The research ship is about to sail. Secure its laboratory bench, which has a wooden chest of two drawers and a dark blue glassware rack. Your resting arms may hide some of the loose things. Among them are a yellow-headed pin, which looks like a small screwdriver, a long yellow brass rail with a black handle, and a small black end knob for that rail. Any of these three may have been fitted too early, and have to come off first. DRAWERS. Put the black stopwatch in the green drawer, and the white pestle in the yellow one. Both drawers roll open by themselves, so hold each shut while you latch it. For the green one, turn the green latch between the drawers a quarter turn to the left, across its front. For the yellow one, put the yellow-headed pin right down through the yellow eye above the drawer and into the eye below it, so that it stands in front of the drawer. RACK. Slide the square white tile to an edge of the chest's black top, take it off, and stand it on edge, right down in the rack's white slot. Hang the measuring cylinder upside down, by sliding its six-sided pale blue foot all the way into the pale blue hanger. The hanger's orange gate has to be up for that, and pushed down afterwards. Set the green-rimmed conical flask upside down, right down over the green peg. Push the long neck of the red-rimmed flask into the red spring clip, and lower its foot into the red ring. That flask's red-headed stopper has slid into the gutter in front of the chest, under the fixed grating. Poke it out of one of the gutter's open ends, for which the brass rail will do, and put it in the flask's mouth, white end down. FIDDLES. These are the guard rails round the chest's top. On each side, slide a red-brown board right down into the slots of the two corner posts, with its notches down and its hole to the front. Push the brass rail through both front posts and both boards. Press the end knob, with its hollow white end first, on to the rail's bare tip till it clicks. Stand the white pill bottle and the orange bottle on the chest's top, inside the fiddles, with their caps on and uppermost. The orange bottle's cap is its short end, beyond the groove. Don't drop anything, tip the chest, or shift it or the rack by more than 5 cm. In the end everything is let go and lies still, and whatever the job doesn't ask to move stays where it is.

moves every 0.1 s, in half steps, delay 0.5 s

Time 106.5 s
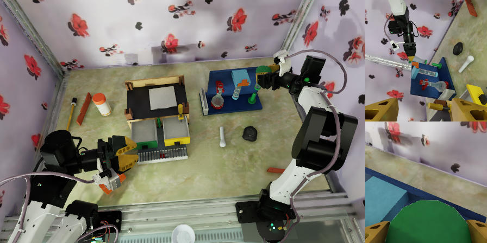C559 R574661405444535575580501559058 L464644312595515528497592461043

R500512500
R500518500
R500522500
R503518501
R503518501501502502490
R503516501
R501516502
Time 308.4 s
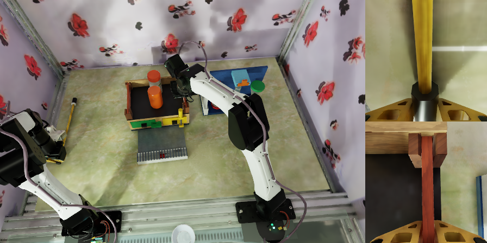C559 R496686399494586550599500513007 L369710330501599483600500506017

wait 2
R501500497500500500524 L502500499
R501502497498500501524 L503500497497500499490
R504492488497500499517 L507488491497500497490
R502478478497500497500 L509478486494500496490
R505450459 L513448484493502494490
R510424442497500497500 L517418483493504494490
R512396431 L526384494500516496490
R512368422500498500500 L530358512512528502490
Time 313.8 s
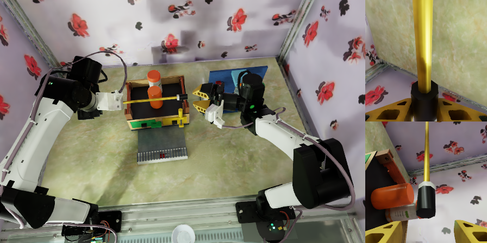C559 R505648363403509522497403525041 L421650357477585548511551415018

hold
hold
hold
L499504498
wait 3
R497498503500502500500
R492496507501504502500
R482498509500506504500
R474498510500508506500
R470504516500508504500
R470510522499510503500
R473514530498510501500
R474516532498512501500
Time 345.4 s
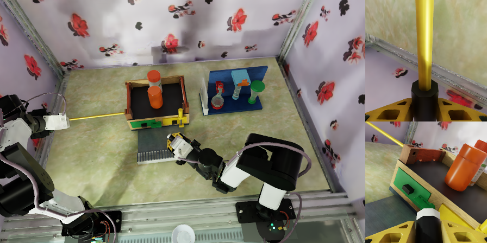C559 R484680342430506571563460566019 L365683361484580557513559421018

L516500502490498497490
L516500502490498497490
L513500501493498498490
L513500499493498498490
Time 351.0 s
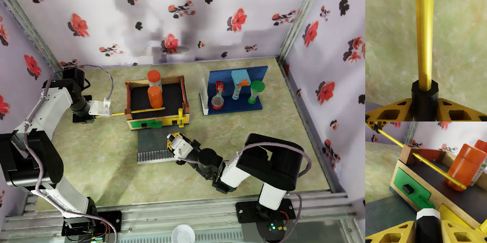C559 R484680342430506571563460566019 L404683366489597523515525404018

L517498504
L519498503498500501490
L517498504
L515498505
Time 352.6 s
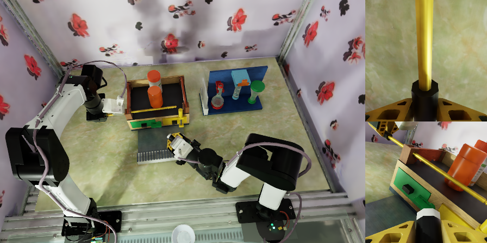C559 R484680342430506571563460566019 L415683367489597521516523404018

L503498503
hold
L500498504
L500498504
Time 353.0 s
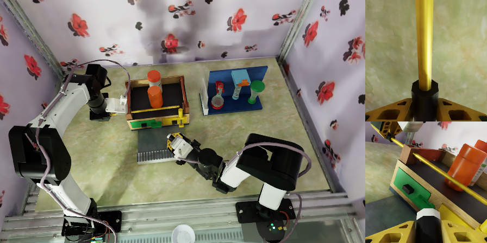C559 R484680342430506571563460566019 L418683368489597520516522404018

L500498504
hold
hold
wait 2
L504498500
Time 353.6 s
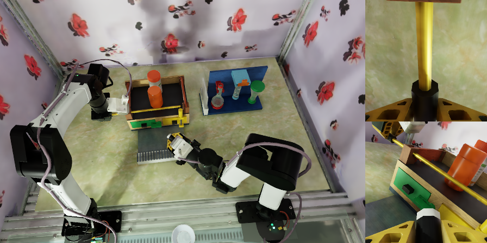C559 R484680342430506571563460566019 L419683368489597520516522404018

L509496501499502498490
L509496501
L507496502
L507498502
L507498502
L507498502
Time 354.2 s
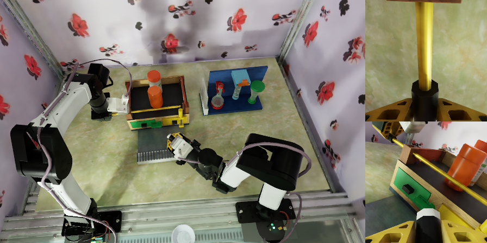C559 R484680342430506571563460566019 L419683368489597520516521404018

L507498502
L507498502
L507498502
L507498502
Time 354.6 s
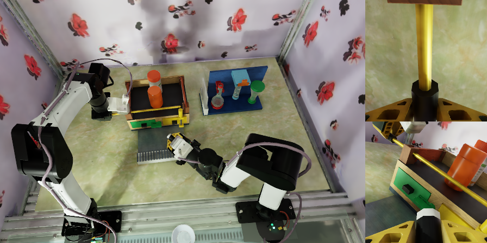C559 R484680342430506571563460566019 L419683368488598519515521403018

L507498502
L506498500
L504498500
L504498500
L504498500
L504498500
L504498500
L504498500
L504498500
L504498500
L505500502503502497490
L509502505
L509500505
L508502503
L508500503
L508502503
L508502503
L508502503
L506502504
L506502504
L506502504
L506500504
L503500503
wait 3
L496498500
L496498500
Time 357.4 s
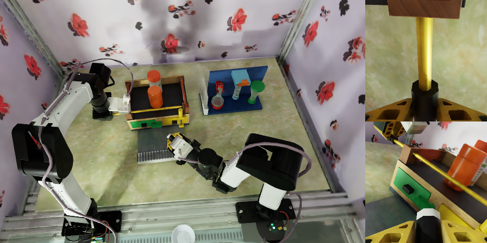C559 R484680342430506571563460566019 L421683368490598519515521403018

L496498500
L494498500
L494498500
L497498499
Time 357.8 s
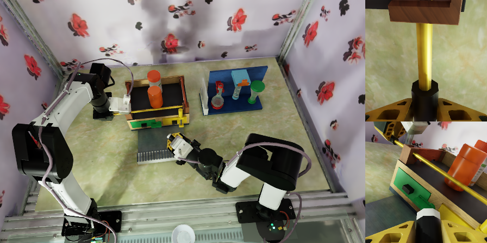C559 R484680342430506571563460566019 L421684369491598520515521403018

L500496500
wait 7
L495498498
L495498498
L495498498
L495498498
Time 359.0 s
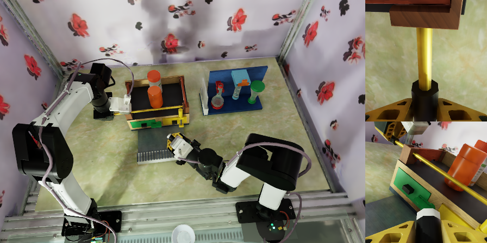C559 R484680342430506571563460566019 L422684369491598520514521403018

L495498498
L495498498
L495498498
L496498500
L495498498
L496498500
L496498500
L497498499
hold
L504498499
L509498501
L509498501500498500490
L509498501
L510498503
L508498503
L508498503
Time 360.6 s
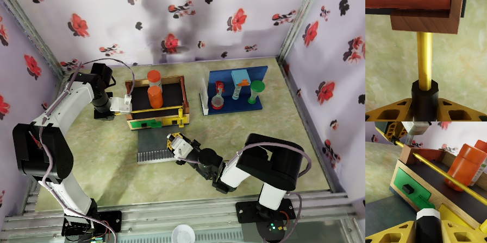C559 R484680342430506571563460566019 L422683369491597520514521403018

L507498502
L507498502
L512500504
L519500503
L523498504
L526500505
L500500500500500500490
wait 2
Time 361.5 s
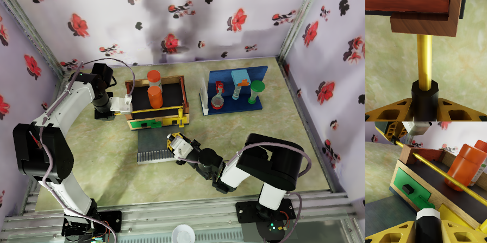C559 R484680342430506571563460566019 L422683369490597520514522403018

hold
hold
hold
hold
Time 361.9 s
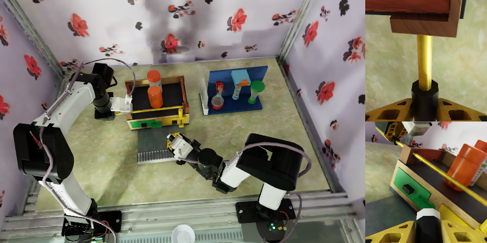C559 R484680342430506571563460566019 L422683369489597520514522403018

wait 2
L505510502497502499490
L508518503495504498490
L512526502493504498490
L514534503490504497490
L517532504490504497490
L521532505490504497490
L523532504490504497490
L527532504493504498490
L530532505493504498490
L535532506493504498490
L537532507493504498490
L532532505493504498490
L516532502491504499490
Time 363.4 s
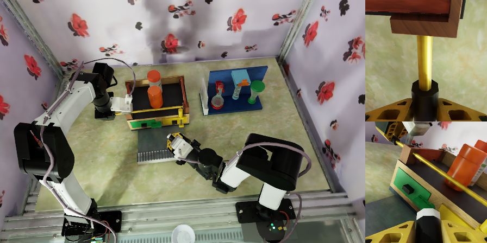C559 R484680342430506571563460566019 L422683369489598519514521403018

L509532501491504499490
L505526502493502498490
L503520501
L498510501497500499490
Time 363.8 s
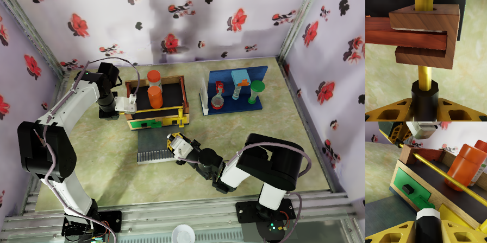C559 R484680342430506571563460566019 L427683369489597520514521403018

L496502500499498498490
hold
hold
L497502499
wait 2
L502508499497500499490
L506512500497502499490
L509518501496504500490
L509520501496504500490
L510526503494504500490
L512532502492504501490
L513532501492504501490
L516532502492504501490
L519532503492504501490
L520530503492504501490
L519530503492504501490
L518530502492504501490
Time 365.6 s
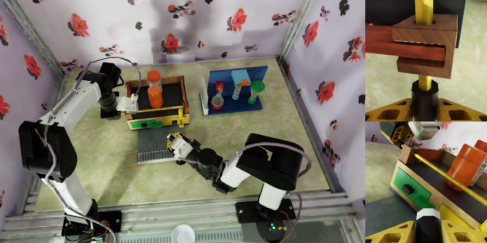C559 R484680342430506571563460566019 L428683369490597520514521403018

L518530502492504501490
L518530502491504504490
L516530502491504504490
L513530501491504504490
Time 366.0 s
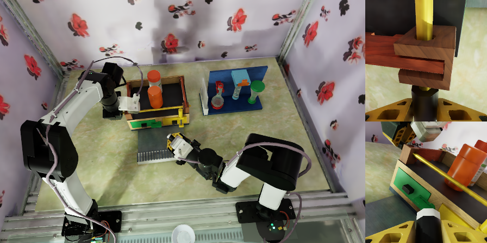C559 R484680342430506571563460566019 L430683370490597520514522403018

L511532500491504504490
L511532500493504503490
L512532502493504503490
L509526501493504503490
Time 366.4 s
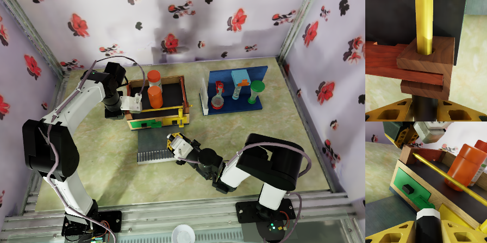C559 R484680342430506571563460566019 L432683370491597520514521403018

L507520502494502502490
L507520502
L505514502496502501490
L503508501498500501490
L503504501500500500490
L503502501
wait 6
R505496491512486493490
R508492482525470486490
R538494481544452474490
R563488486558440467490
R578484497569436467490
R572482498573430467490
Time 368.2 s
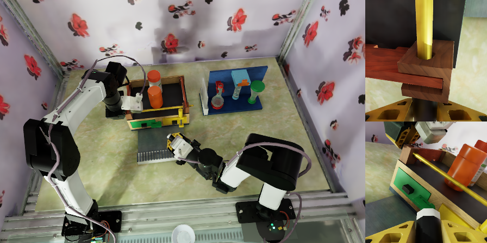C559 R484680342429506571563460567019 L432683370491598520514521403018

R565494507577428467490
R564506516579426467490
R557508546583428470490
R554512571583432472490
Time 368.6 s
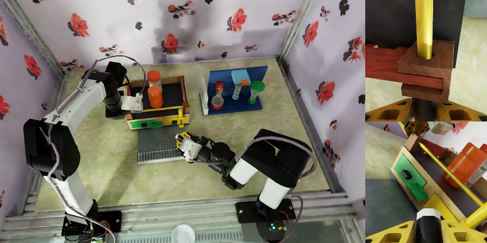C559 R496682346420508560543438566019 L432683370491598520514521403018

R544518586575442477490
R538528591561450480490
R510534569539464485490
R488532552522474489490
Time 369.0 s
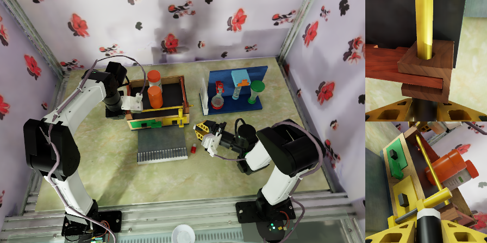C559 R510680355411504545520414548019 L432683370491598520514521403018

R475532518502484495490
R474536506488490498490
R478538494482492498490
R486536497482494498490
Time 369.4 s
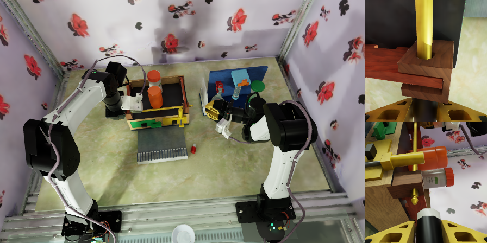C559 R518677375403499525503400506019 L432683370491598520514521403018

R494534500482496498490
R496534501482496498490
R496534501482496498490
R496534501482496498490
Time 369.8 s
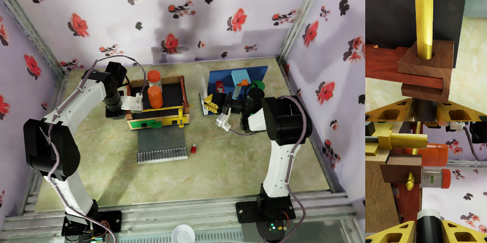C559 R516677379402499519500400494019 L432683370491598520514521403018

R496528500484496498490
R497518499488498498490
R497506499494498500490
hold
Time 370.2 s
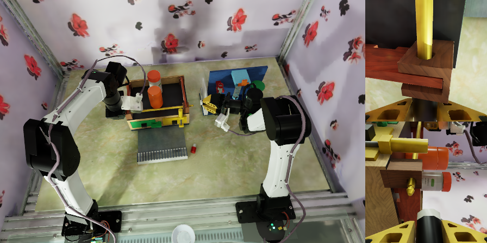C559 R515678379402499518500400495019 L432683370491598520514521403018

hold
hold
hold
hold
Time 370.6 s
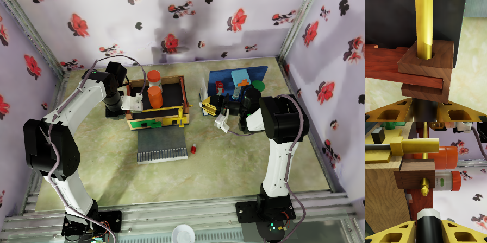C559 R515681380402501518500400502019 L432683370491598520514521403018

hold
hold
R494498500
R487500501
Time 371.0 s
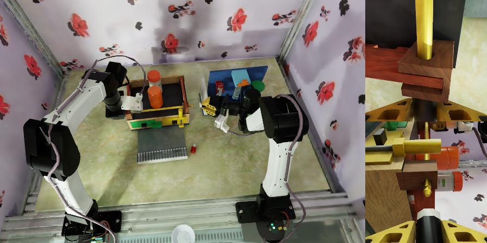C559 R515682380401501517500400503019 L432683370491598520514521403018

R482500503
R483500505
R488500509
R490502508
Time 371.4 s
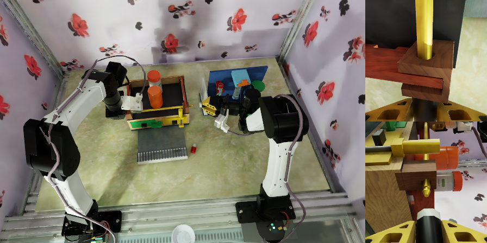C559 R515681380401501517500400503019 L432683370491598520514521403018

R488502509502506499490
R491502510502506499490
R494502513502508499490
R501502514502510499490
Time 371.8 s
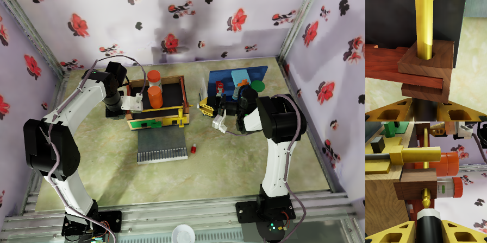C559 R512681378401500514500400502019 L432683370491598520514521403018

R504502516502510499490
R504502516502510499490
R504502516502510499490
R503502514502508499490
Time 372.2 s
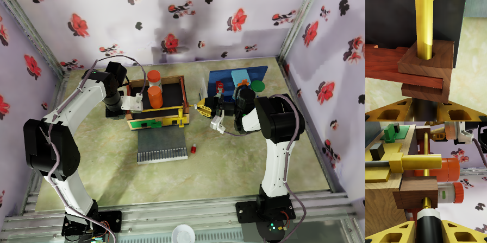C559 R510681377401500512500400502019 L432683370491598520514521403018

R502502510502506499490
R502502506
hold
hold
hold
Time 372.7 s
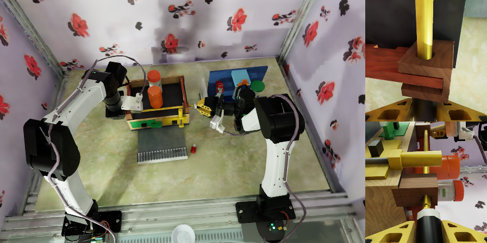C559 R510681378401500514500400502019 L432683370491598520514521403018

hold
R495500498
R489502500
R485500500
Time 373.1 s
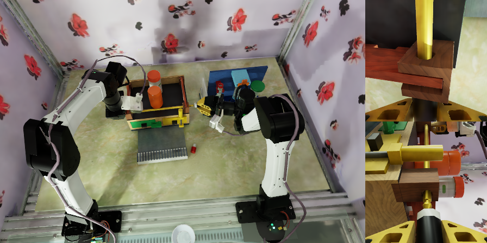C559 R510682379401500516500400501019 L432683370491598520514521403018

R480500499
R480500497
R480502499498502501490
R480502499
R480498497
R485498500
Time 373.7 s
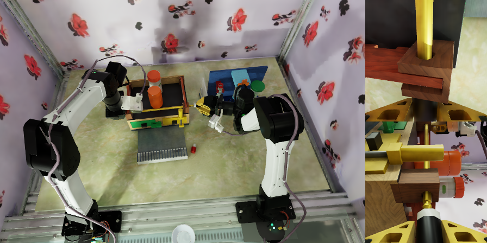C559 R509681380401500516500400501019 L432683370491598520514521403018

R491498499
R494498500
R494498500
R494498500
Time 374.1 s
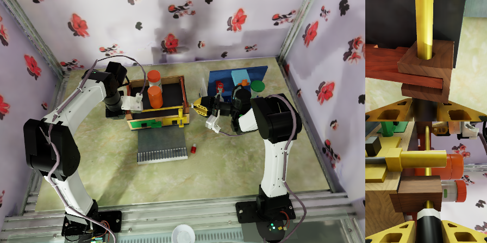C559 R506682379401501516500400501019 L432683370491598520514521403018

R494498500
R494498500
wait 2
R504500500
R504500500
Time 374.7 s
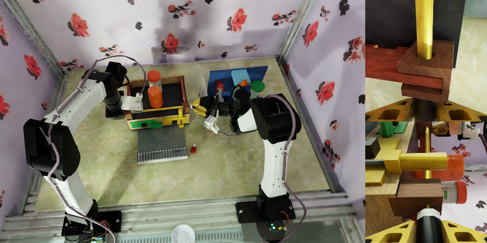C559 R505682379401501516500400501019 L432683370491598520514521403018

R504500500
hold
hold
R492500490500496500490 L519500503502504495490
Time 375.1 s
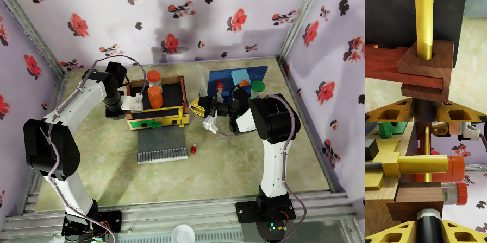C559 R504682379401501516500400501019 L432683370491598520514521403018

R483498483502492499490 L536498505504506488490
R478498476502488499490 L550496508506510483490
R471498469502484499490 L566494510506512476490
R464498463502482499490 L578492512508516471490
R459498456502478499490 L590490516508518467490
R456498453502476499490 L599490517510520464490
R452498450502474499490 L605488517511520461490
R453498452502476499490 L604488517511520461490
R453498452502476499490 L604488517511520461490
